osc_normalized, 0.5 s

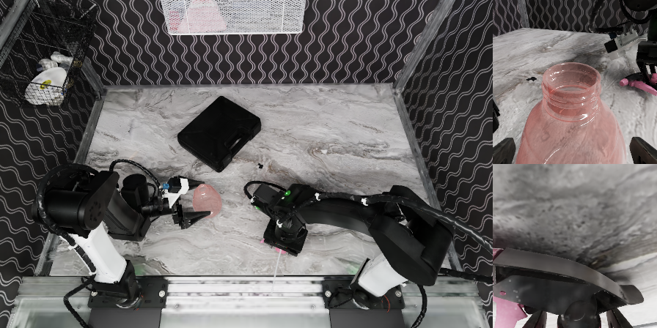R 118 -100 17, -17 7 -98, -40 -91 1, 47. L 244 122 71, 24 -96 -16, -97 -25 4, 93. Camera -102 -22 852, 51 2 -86, 0 -100 -2

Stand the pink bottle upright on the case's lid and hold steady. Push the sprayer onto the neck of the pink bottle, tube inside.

[0.001, 0.002, 0.000, 0.002, -0.001, 0.005, 0.59, 0.000, 0.003, 0.011, -0.001, -0.008, 0.000, -0.41]
